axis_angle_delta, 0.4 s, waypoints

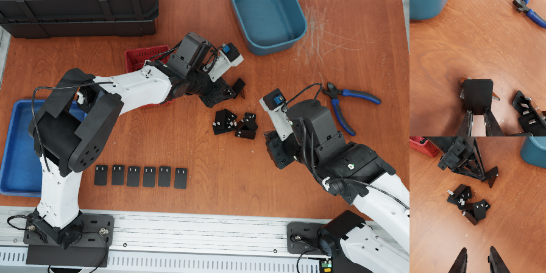R 220 -147 132, 47 33 -82, 58 -82 0, 26. L 355 -60 25, 12 -71 -69, -78 -50 37, 14. Camera 8 4 855, 26 -1 -96, 4 -100 2

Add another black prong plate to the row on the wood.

right position: 0.0 0.0 0.0; gripper: 2.6
left position: -0.3 0.1 4.8; rotation: 0.07 1.00 -0.01 0.5; gripper: 0.7
